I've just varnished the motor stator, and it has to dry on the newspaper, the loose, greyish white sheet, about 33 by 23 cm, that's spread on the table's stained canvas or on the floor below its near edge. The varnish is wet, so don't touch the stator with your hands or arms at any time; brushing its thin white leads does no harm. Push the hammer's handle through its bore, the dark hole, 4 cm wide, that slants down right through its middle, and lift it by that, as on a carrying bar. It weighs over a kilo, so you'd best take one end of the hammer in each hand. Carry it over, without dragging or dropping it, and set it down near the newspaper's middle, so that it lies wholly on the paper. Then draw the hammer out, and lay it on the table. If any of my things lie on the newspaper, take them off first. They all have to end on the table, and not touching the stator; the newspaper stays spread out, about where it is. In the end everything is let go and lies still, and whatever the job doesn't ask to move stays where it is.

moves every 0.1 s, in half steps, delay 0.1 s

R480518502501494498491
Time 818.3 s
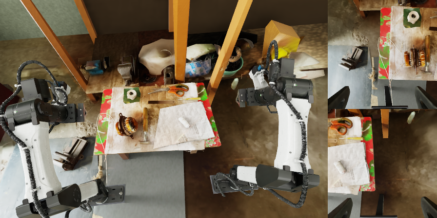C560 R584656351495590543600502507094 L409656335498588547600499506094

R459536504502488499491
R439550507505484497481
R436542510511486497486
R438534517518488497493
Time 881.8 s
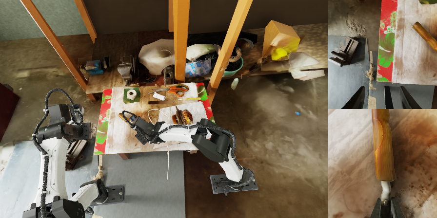C560 R466725342463585537568498573013 L409688330497591541600499509050

R498496501
hold
hold
R498496499500500500533
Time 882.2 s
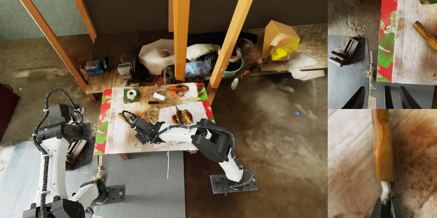C560 R465725342462585537568498573013 L409688330497591541600499509050

R500496500500500500533
R501498498500500500523
R505502497
R506502495
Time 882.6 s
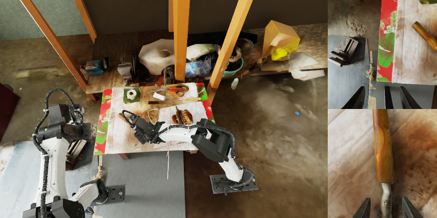C560 R464724343461584538568499573044 L409688330497591541600499509050

R506502495
R506502495
R506502495
R508482494
R509464492
R511428491
R509392492
R502356492
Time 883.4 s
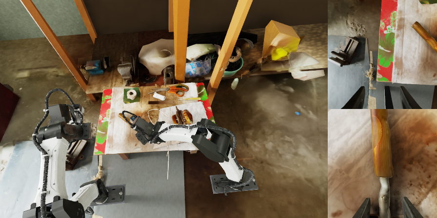C560 R467724342464586536568498573044 L409688330497591541600499509050

R502342492502500507500
R507366490
R514398488
R519442487
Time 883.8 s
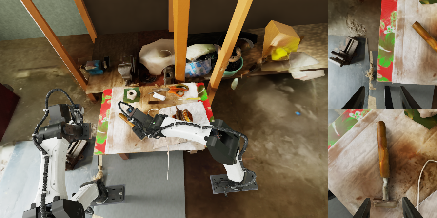C560 R465704342460584538568499573044 L409688330497591541600499509050

R516464488
R513470491
R506466494
R501464496
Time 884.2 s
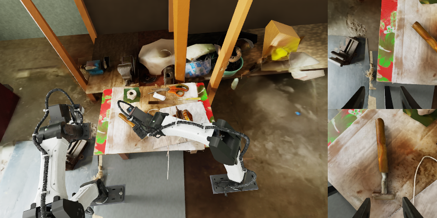C560 R467703341464586536568498573044 L409688330497591541600499509050

R499462498
R499462498
R498470499
R500484500
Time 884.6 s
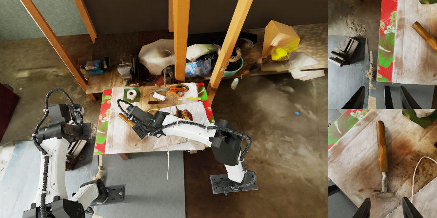C560 R467699341463585537568499573044 L409688330497591541600499509050

hold
R500508500
R500508500
R500506500
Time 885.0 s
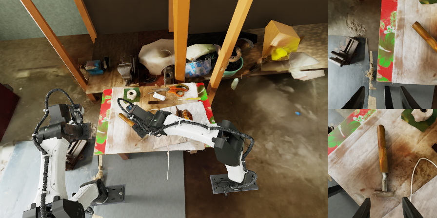C560 R467697341462585537568499573044 L409688330497591541600499509050

R500506500
R500506500
R500506500
R500506500
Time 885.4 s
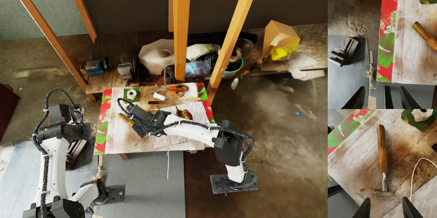C560 R467697341462585537568499573044 L409688330497591541600499509050

R500506500
R500506500
R500506500
R500506500
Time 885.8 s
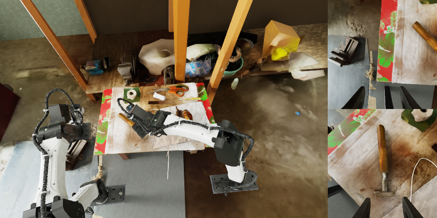C560 R467697341462585537568499573044 L409688330497591541600499509050

R500506500
R500506500
R500506500
R500506500
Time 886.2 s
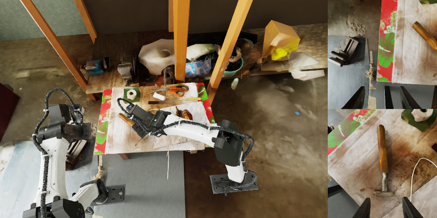C560 R467697341462585537568499573044 L409688330497591541600499509050

R500504500
R500506500
R500506500
R500506500
R500504500
R500504500
R500506500
R500504500
R500504500
R500504500
done
